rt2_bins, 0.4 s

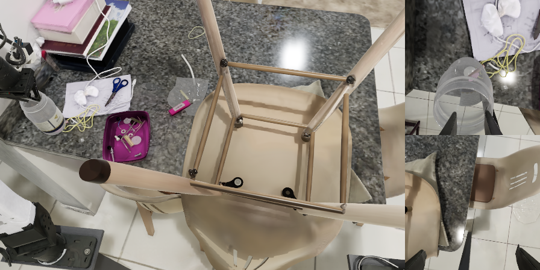R 276 -438 315, 50 2 -87, 2 -100 -1, 92. L 338 528 149, 18 0 -98, 5 -100 1, 27. Camera -93 -4 707, 53 10 -84, 11 -99 -5

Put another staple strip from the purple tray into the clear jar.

0 128 128 128 128 128 128 0 128 126 140 129 130 128 181
